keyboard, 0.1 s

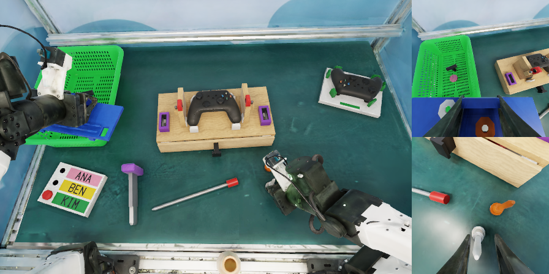R 158 676 207, -31 82 48, 82 -2 57, 39. L -305 462 348, 15 67 72, 98 0 -21, 52. Camera 708, -4 88 47, 100 5 0

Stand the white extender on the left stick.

R> x1 L> x6
